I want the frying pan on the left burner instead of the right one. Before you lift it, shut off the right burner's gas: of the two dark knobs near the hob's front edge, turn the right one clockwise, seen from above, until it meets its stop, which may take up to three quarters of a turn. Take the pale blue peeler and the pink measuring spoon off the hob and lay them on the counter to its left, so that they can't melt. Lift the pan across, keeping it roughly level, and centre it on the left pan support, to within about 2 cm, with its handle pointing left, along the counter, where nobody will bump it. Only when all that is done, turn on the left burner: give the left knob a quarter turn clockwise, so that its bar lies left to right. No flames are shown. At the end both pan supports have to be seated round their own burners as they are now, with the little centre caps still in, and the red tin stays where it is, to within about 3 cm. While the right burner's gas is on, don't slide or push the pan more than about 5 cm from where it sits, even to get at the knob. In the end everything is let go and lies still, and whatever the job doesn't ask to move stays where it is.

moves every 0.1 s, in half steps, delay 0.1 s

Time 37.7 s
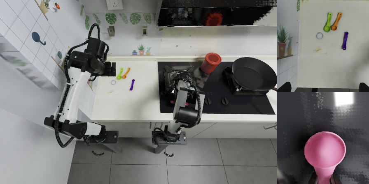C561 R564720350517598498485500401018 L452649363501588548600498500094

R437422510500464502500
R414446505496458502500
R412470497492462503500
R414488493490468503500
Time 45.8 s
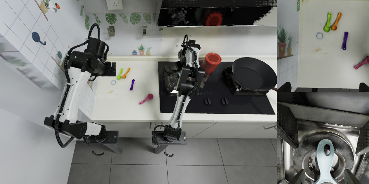C561 R572704403502599512599496513056 L452649363501588548600498500094

R501496516509498511500
R497494516507500510500
R497494516507500510500
R497494516507500510500
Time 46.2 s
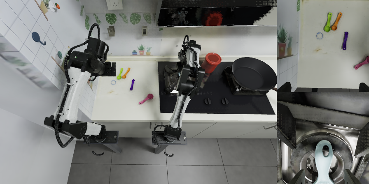C561 R573705404502599512599497515056 L452649363501588548600498500094

R497494516509500511500
R497492516509502511500
R497492516509502511500
R497492514509502511500
R497492514509502511500
R497492514507502512500
R497492514507502512500
R497492514509502511500
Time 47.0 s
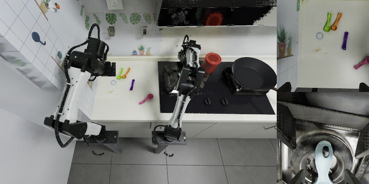C561 R573705404501599512599497516056 L452649363501588548600498500094

R499492514509502511500
R499494514507502510500
R497494512507502510500
R497494512507502510500
R499494514507502510500
R497494512507502510500
R499492514507502510500
R499492514509502511500
R499492514509502511500
R499492514509502511500
R497494512507502510500
R497494512507502510500
R499494510507502508500
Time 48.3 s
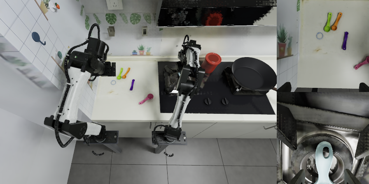C561 R573705404500599512599498516056 L452649363501588548600498500094

R497494512505502508500
R497494512505502508500
R497500512507502508500
R499506512507502508500
R499510510507502510500
R500516508505502510500
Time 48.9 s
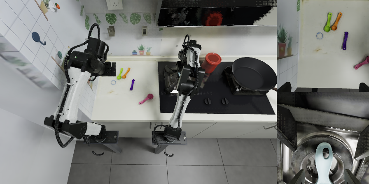C561 R573705405500599514599498515056 L452649363501588548600498500094

R498520506505502510500
R496520508505502510500
R496522508505500510500
R495522510505500508500
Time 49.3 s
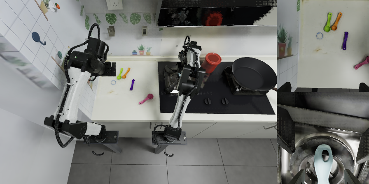C561 R573707405498599514599500515056 L452649363501588548600498500094

R498522508505502508500
R496524508503502508500
R496524508503502508500
R498522508505502508500
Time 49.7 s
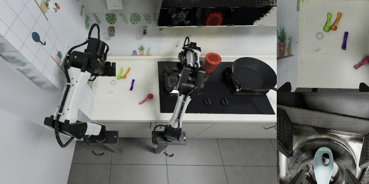C561 R573709405498599515599500515056 L452649363501588548600498500094

R496526506503502508500
R496526506503502508500
R498522508503502508500
R496526506503502508500
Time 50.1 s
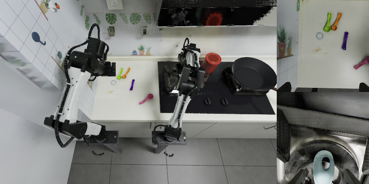C561 R573711405498599515599500515056 L452649363501588548600498500094

R496528506503502508500
R496528504503502508500
R496522506503502508500
R500500500500500500500
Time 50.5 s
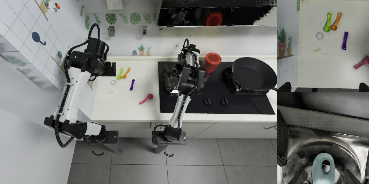C561 R573712405498599515599500515056 L452649363501588548600498500094

hold
R500498500
R498496500
R498494500
R498494502
R498494502502500500495
R498494502502500500495
R500494502502500500490
R500494502502500502490
R500494502502500502490
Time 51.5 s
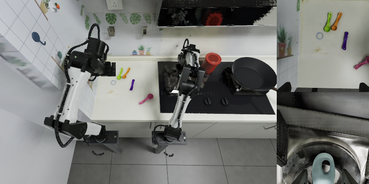C561 R573712405498599515599500515049 L452649363501588548600498500094

R500494502502500500490
R498494502502500500490
R500494502502500500490
R500494502502500502490
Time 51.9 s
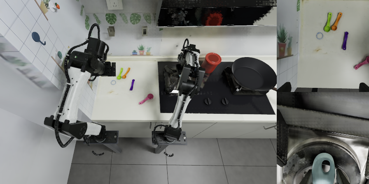C561 R573712405498599515599500515032 L452649363501588548600498500094

R500494502502500502490
R498494502502500500495
R498494502502500500495
R494478506502500500495
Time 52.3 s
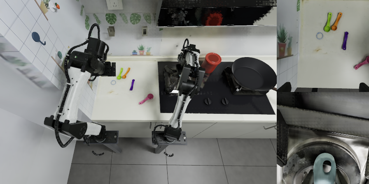C561 R573712405498599515599500515029 L452649363501588548600498500094

R491460511502502502505
R467430510502512500500
R441410506500520500500
R412434493498524502500
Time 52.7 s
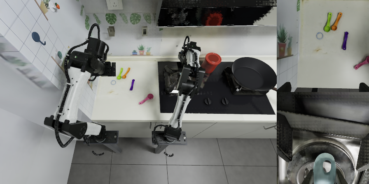C561 R572707407499599517599499514029 L452649363501588548600498500094

R399452486498526504500
R403460480500528502500
R437460480502526500500
R439462482504526500500
